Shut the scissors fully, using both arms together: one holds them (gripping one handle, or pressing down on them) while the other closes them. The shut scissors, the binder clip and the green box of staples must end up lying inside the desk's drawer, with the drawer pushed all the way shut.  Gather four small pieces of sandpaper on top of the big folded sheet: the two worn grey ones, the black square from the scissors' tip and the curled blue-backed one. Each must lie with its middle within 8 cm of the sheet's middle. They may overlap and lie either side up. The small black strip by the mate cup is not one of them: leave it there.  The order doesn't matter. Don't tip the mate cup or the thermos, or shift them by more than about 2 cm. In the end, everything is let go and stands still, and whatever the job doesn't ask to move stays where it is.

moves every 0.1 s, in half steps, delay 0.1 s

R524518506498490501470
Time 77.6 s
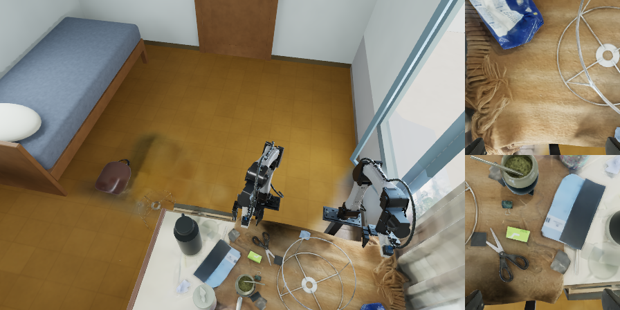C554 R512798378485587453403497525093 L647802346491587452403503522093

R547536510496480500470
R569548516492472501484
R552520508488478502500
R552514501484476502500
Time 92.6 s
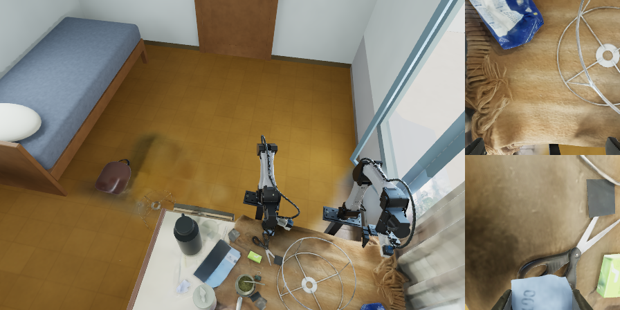C554 R542855390514593466465473410046 L647802346491587452403503522093

R455492468503482501500
R451494463504484499500
R435498454507490497500
R453498467504490499500
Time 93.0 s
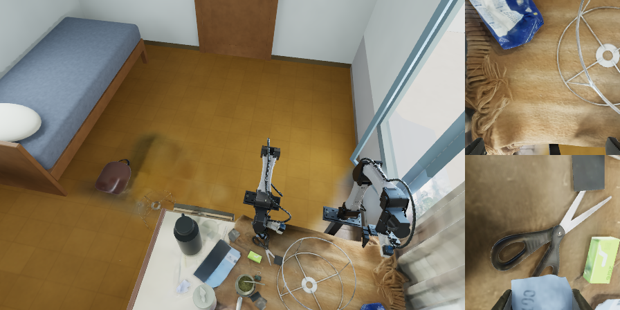C554 R532854384514594469466475409046 L647802346491587452403503522093

R457498467505490496500
R449498464507492495500
R432500453509496495500
R450502466507494495500
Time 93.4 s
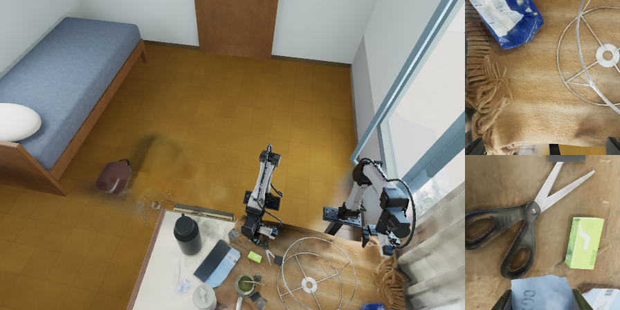C554 R522854378514595471466477409046 L647802346491587452403503522093

R456504470509494495500
R452506469510494494500
R437508460512496493500
R451508474510498494500
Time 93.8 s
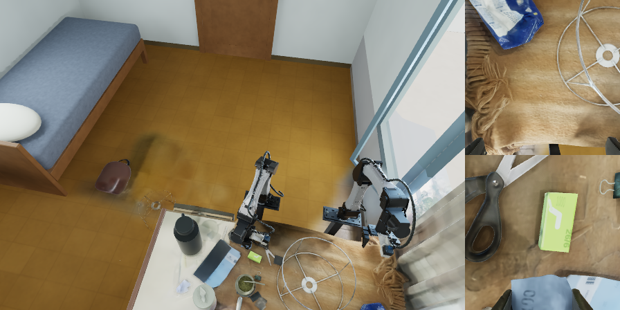C554 R512855371514595473465479408046 L647802346491587452403503522093

R455508477512496491500
R453508478513496490500
R437510465515498490500
R455512479513498490500
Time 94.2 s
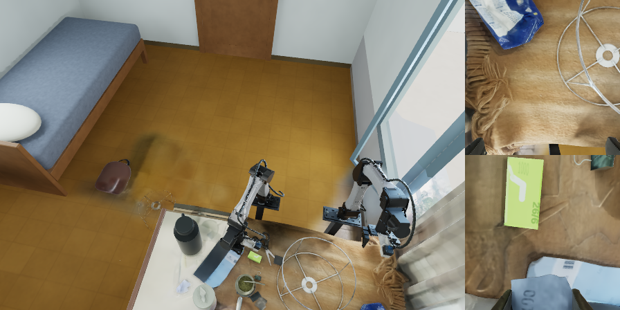C554 R501855365515596475464482408046 L647802346491587452403503522093

R459514482515498490500
R455514483517498489500
R438516473518500491500
R454518486516500492500
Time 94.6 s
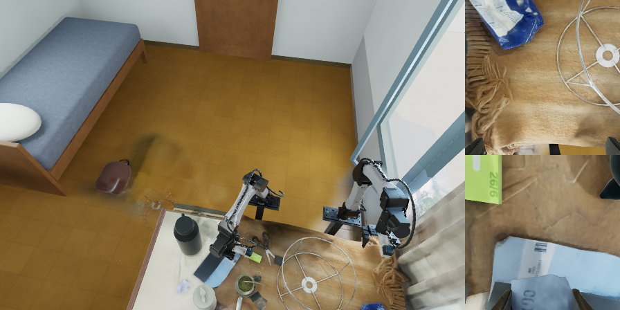C554 R491855358515596478463485409046 L647802346491587452403503522093

R458520493520500490500
R456520491522500489500
R449520485520500490500
R447526491522500491500
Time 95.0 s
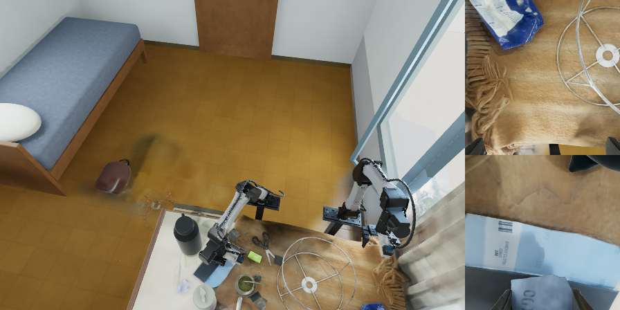C554 R482855351516597480461487409046 L647802346491587452403503522093

R457526500524500489500
R468524502522498489500
R480532510522498489500
R490540519522498489500
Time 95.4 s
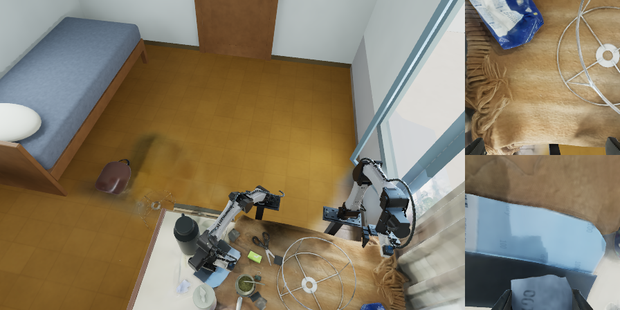C554 R473856346516597482459490409046 L647802346491587452403503522093

R495544519520498490500
R496542519518498491500
R499540520516498492500
R501540519514498492500
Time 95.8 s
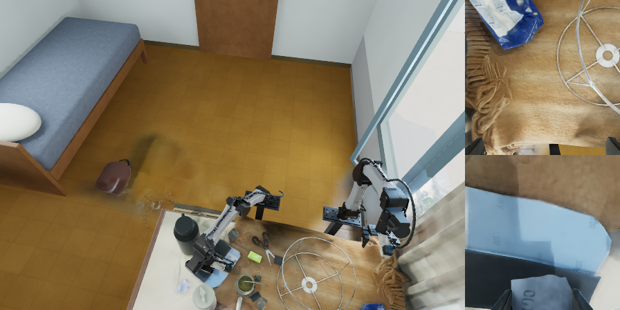C554 R471859346518597486459494409046 L647802346491587452403503522093

R505540519512498493500
R505544519512498493500
R505550519512498493500
R504542516510498494500
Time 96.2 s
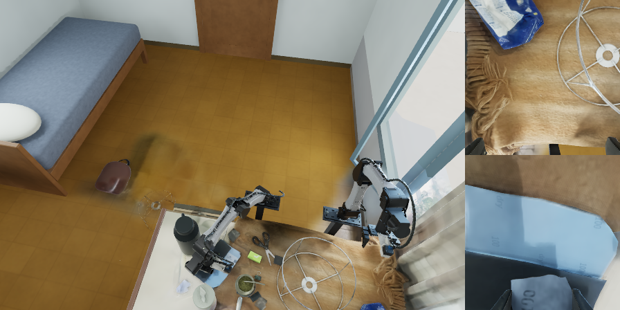C554 R472861346518597487459496409046 L647802346491587452403503522093

R501534514510498494500
R501530514509498495500
R501530514510498494500
R503530514510498494500
R504528516510498494500
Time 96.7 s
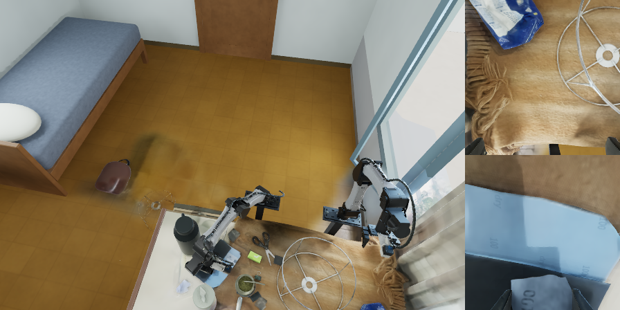C554 R471863346519597487459496409046 L647802346491587452403503522093

R504524516509498495500
R502512512506498498500
R503502507
R504502505
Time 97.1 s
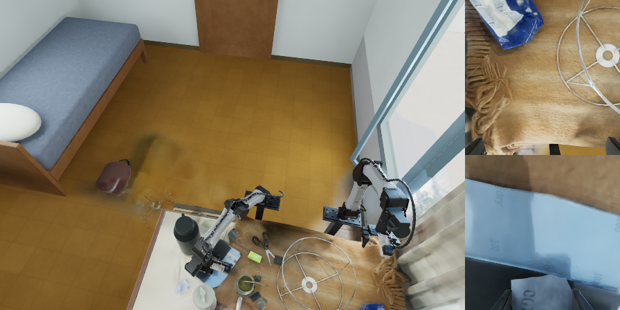C554 R471866348520597490460499409046 L647802346491587452403503522093

R506502504
R505500502
R504500500
R502496499
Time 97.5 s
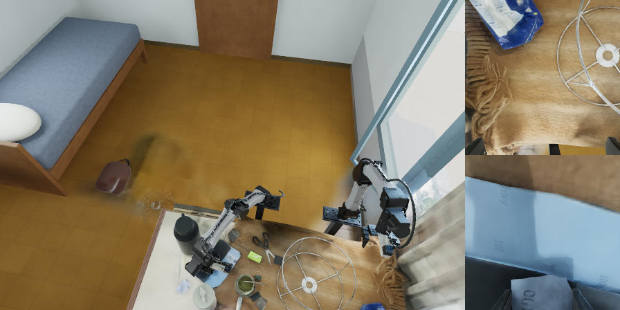C554 R472866348521597491460501409046 L647802346491587452403503522093

hold
hold
R499494496
R497492497
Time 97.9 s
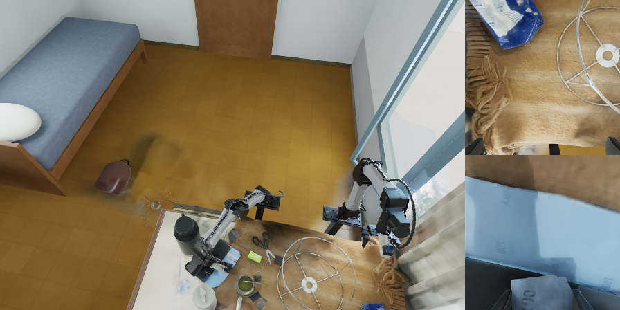C554 R472867349521597492460501409046 L647802346491587452403503522093

R497494497
R499494496498500501515
R499494496498500501515
R499492496498500501509
R497494497
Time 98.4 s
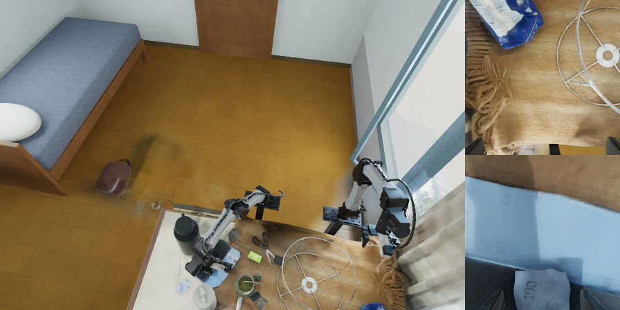C554 R472867349521597492460501409060 L647802346491587452403503522093

R497494497
R499494498
R502480499
R503464501
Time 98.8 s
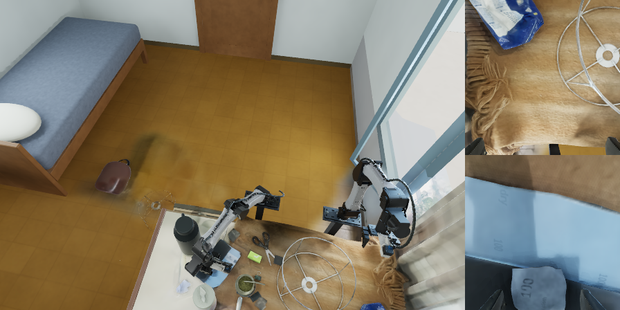C554 R472865348521597491460500409060 L647802346491587452403503522093

R528456506499498492500
R559464518498494484500
R586470529499492475500
R573468517495492481500
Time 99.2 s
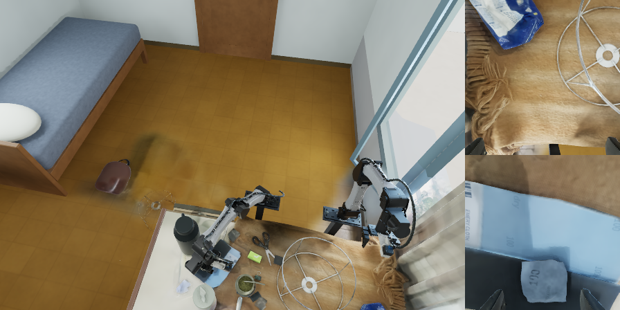C554 R476861352526596493460504408060 L647802346491587452403503522093

R576462503488490485500
R584470502485488484500
R597476507485488482500
R569480497485490489500
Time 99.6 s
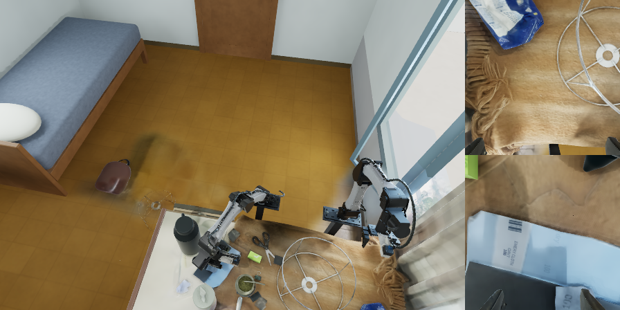C554 R488857355533594492465505406060 L647802346491587452403503522093

R568482493482490492500
R574488493480488493500
R593494502481486490500
R570490492482490492500
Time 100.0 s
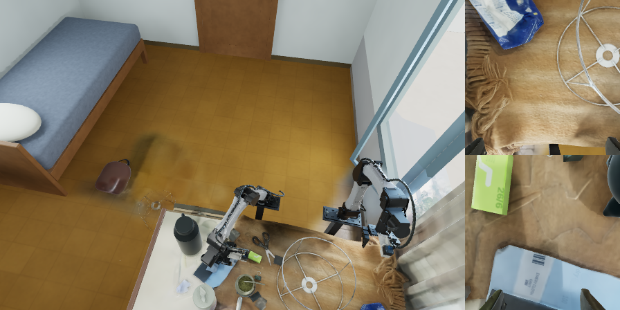C554 R499856357538592491471502404060 L647802346491587452403503522093

R568490488478490493500
R572496491478490493500
R591500501480486493500
R570494492483490494500
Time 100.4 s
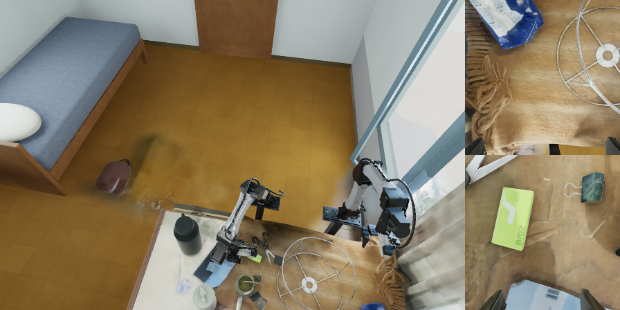C554 R510856359541590488477497403060 L647802346491587452403503522093

R567496491483494494500
R569504497484500493500
R573508506491500493500
R574510503493506494500
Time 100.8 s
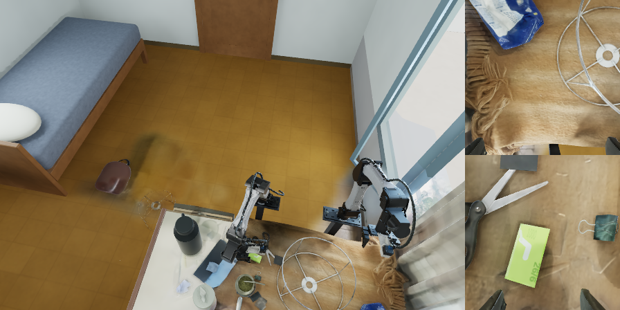C554 R520857361543589486481494402060 L647802346491587452403503522093

R564512499496512495500
R552516501498514494500
R545516500499516496500
R536514499499516496500
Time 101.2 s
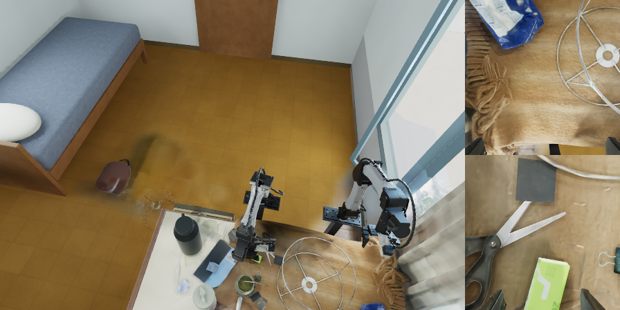C554 R529859363542589486478495403060 L647802346491587452403503522093

R535512501501516497500
R528510500501514497500
R523510498501512497500
R520510501502512499500
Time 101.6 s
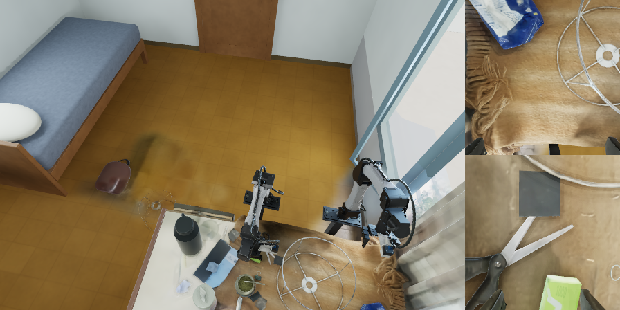C554 R533861364542589485472497404060 L647802346491587452403503522093

R518512502502510499500
R519512504502510499500
R517512504503510501500
R514508503501508502500
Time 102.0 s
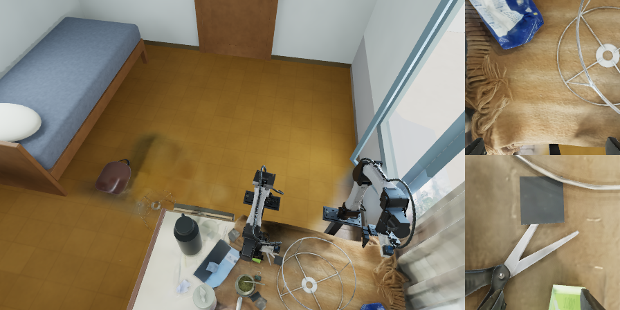C554 R535863365542590486469500405060 L647802346491587452403503522093

R509504501499506503500
R504502499
hold
R504502499
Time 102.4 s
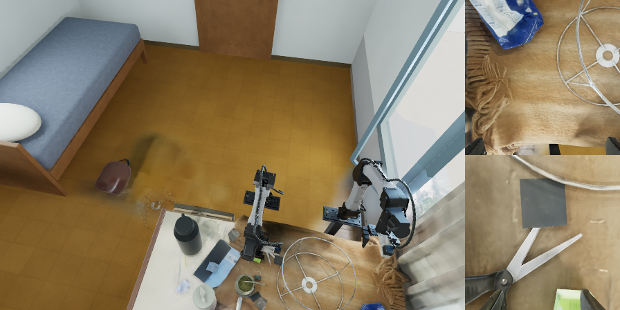C554 R536863365541590486467500406060 L647802346491587452403503522093

R504502500
R504500499
hold
hold
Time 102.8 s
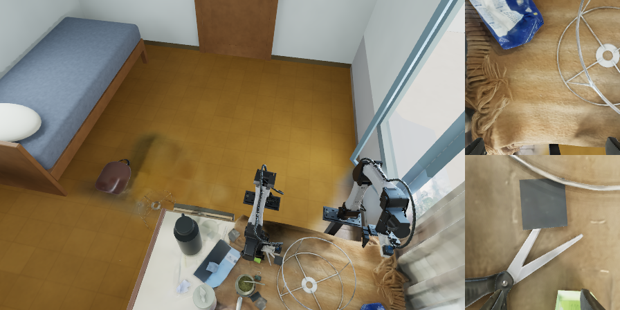C554 R536863365541590485466500406060 L647802346491587452403503522093

hold
hold
hold
R529506491
R555512481
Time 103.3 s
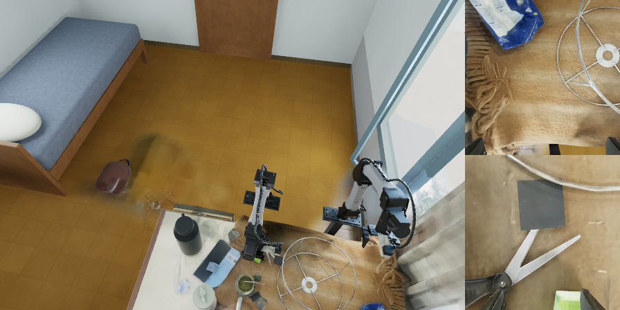C554 R537863364541590485466499406060 L647802346491587452403503522093

R560514479
R554516474499502498500
R542518475
R540520476
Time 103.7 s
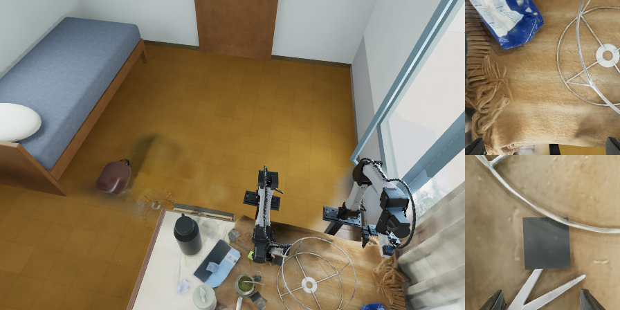C554 R547864361541590484468497405060 L647802346491587452403503522093

R536522482
R527526485504504500500
R513532489506504500500
R503534492506502500500
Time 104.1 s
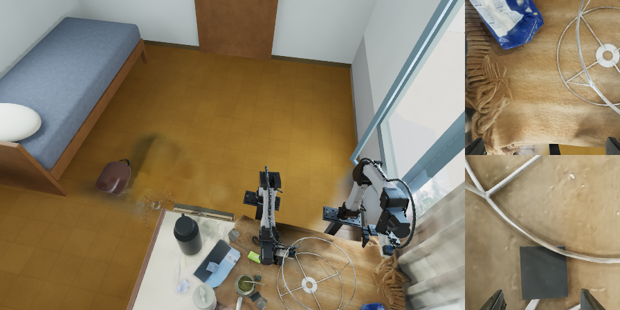C554 R553865359541590483468497405060 L647802346491587452403503522093

R498538494
R497538497
R497538499
R498538501
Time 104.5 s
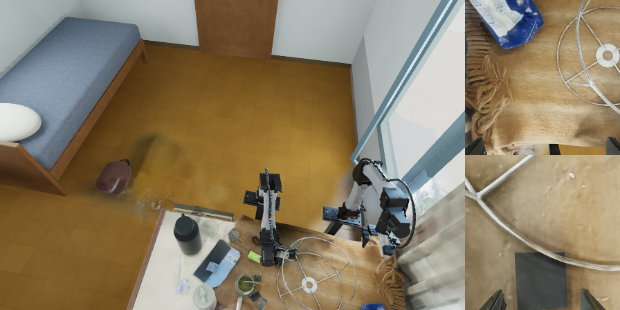C554 R553868359541590484468497405060 L647802346491587452403503522093

R497532499
R497526499
R497522499
R498522501
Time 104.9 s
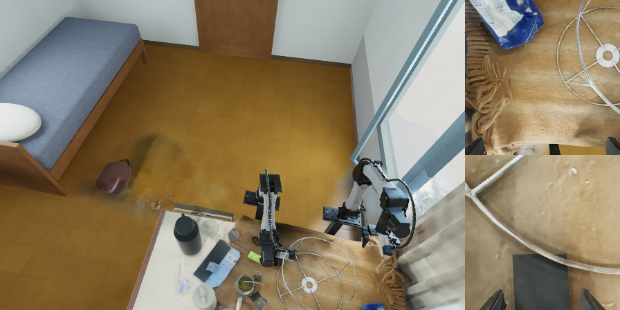C554 R553869359541590483468497405060 L647802346491587452403503522093

R498522501
R496518501
R498510501
R498510501
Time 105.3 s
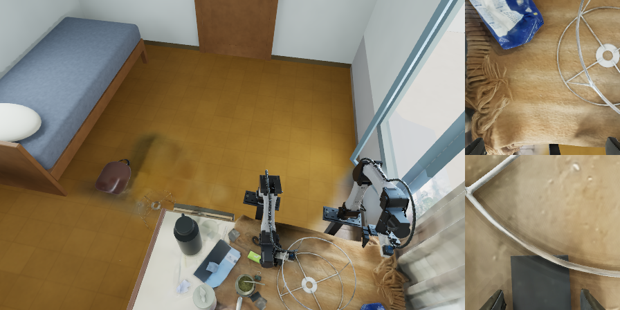C554 R553870359542590484468499405060 L647802346491587452403503522093

R498510501
R499510503
R497510503
R497510503
R497510503
R499510503
R499510503
R497510503
R497508503503500501495
R497506503503500501495
R497506503503500501495
R497506503501500504495
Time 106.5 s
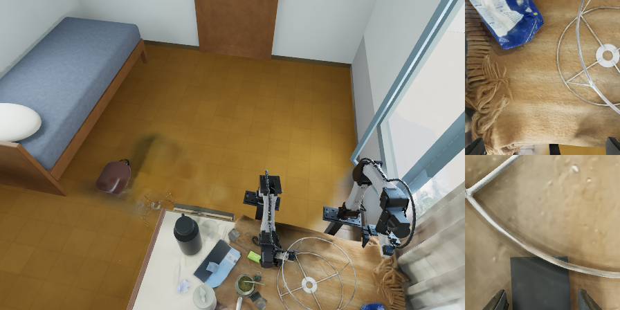C554 R553870359542589484468499405056 L647802346491587452403503522093

R496506501501500504495
R494506502501500504495
R496504501501500504495
R497504503501500502495
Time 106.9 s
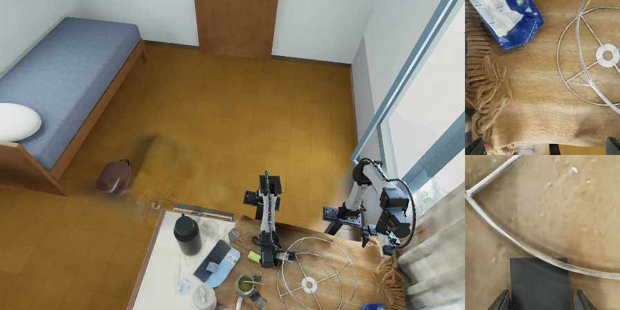C554 R553870358542589484467499405049 L647802346491587452403503522093

R497504503501500502495
R497504503501500502495
R497504503501500502495
R497504503501500504495
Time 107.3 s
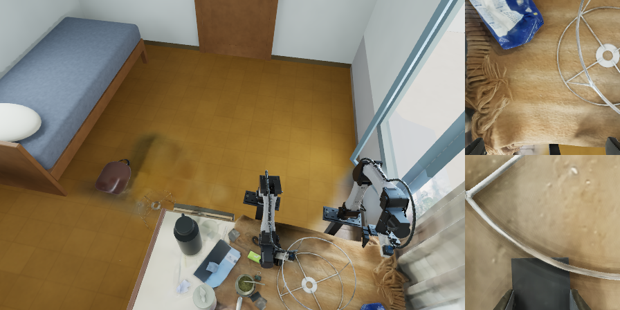C554 R553870358543589484468499405043 L647802346491587452403503522093

R497504503501500504495
R497504503501500504495
R495504504501500504495
R488502520501500504509
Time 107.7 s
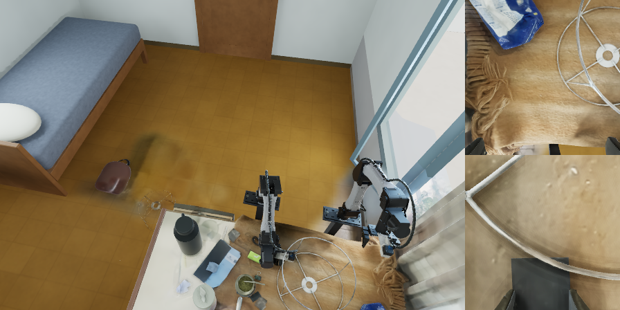C554 R553870358543589484468499405042 L647802346491587452403503522093

R484500530
R479500540
R479482551
R475464557507500502500
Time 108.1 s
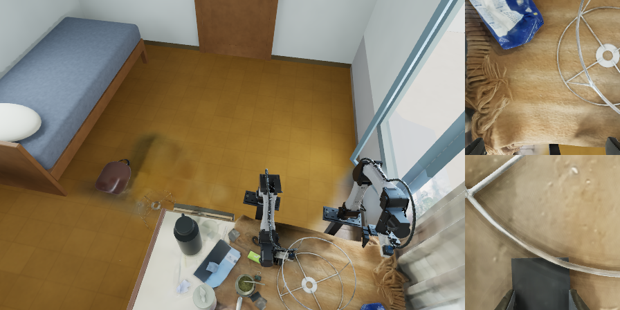C554 R552870360542589482467496406042 L647802346491587452403503522093

R480464548507498502500
R489466532
R499468515
R503468507496498495500
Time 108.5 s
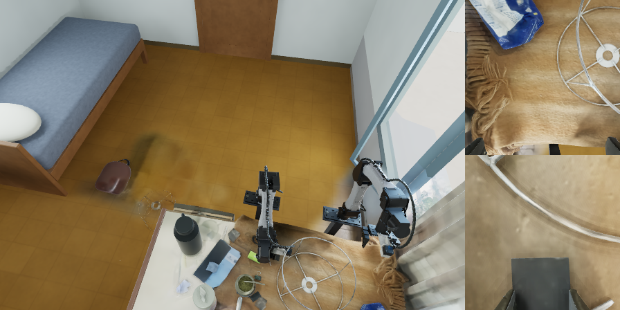C554 R549870365539591487467501406042 L647802346491587452403503522093

R505466507496500495500
R504466505494500496500
R505470502494500496500
R505478496494500496500
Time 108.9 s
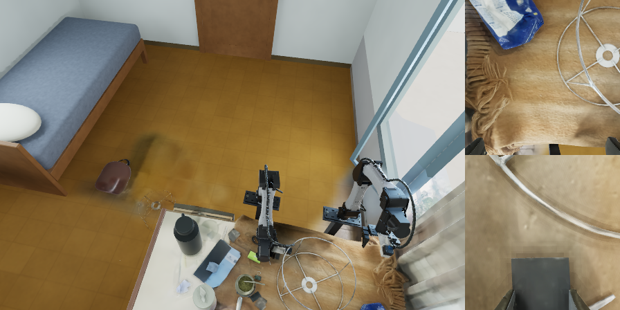C554 R549867367539591487467500406042 L647802346491587452403503522093

R504488494496500495500
R506494493
R506494493496498495500
R506494493
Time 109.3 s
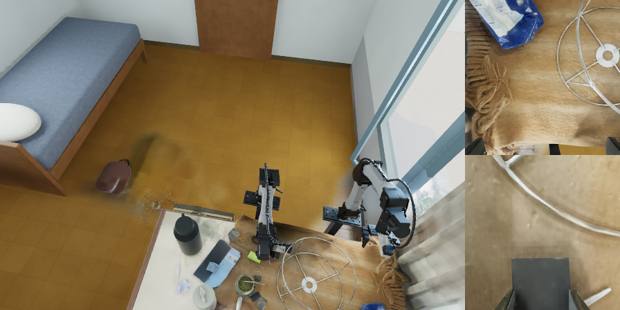C554 R549866367540591486467500406042 L647802346491587452403503522093

R503496492
R502496493
R500498494
R500498494
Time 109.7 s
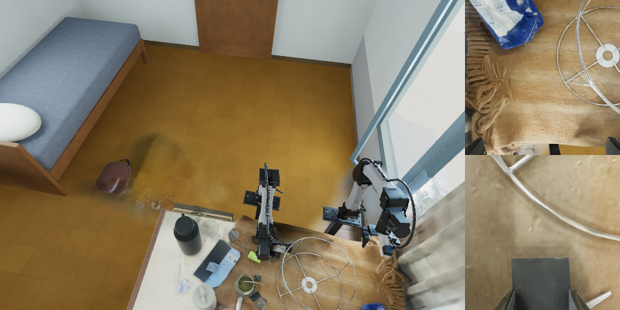C554 R550866367541590486468500405042 L647802346491587452403503522093

R500498494
R498498494
R499498496
R499498496
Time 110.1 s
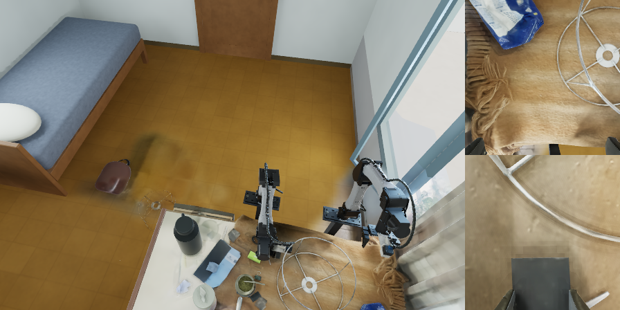C554 R550866366541590486468500405042 L647802346491587452403503522093

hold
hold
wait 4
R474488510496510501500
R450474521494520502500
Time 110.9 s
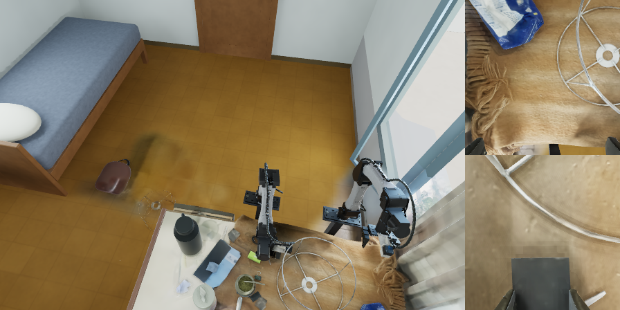C554 R549866366541590485467499406042 L647802346491587452403503522093

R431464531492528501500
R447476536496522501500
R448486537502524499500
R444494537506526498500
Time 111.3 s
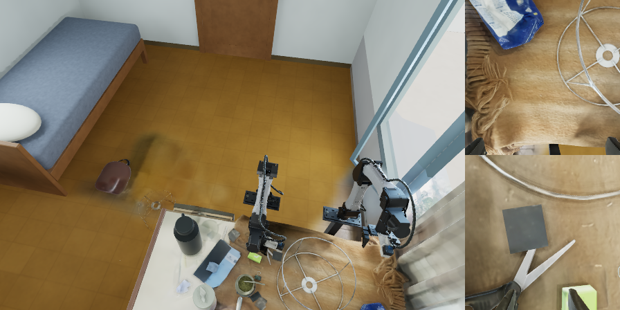C554 R538858367537588471454490412042 L647802346491587452403503522093

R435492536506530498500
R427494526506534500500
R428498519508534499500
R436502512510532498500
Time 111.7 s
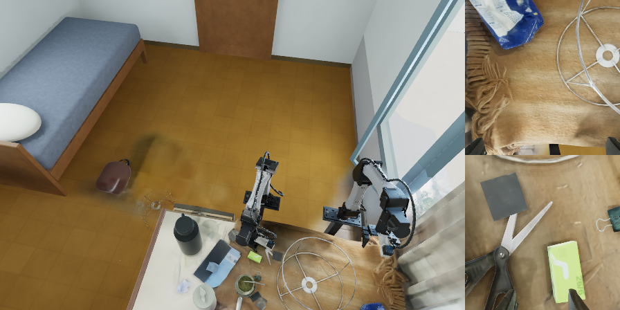C554 R526856370531588465439490421042 L647802346491587452403503522093

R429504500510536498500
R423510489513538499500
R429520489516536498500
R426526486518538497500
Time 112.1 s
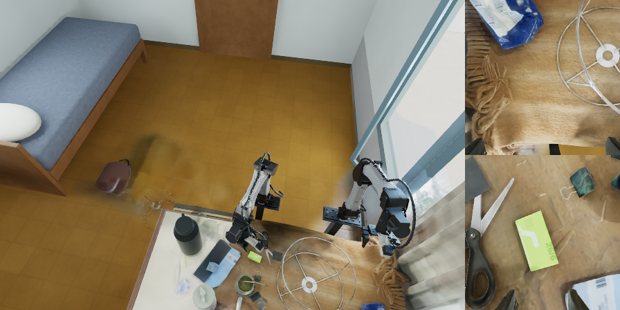C554 R514854367525588460426491433042 L647802346491587452403503522093

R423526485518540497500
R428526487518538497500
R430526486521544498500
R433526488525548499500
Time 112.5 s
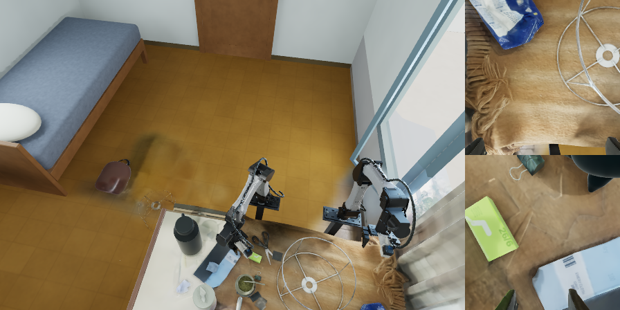C554 R503855363518590461415494447042 L647802346491587452403503522093

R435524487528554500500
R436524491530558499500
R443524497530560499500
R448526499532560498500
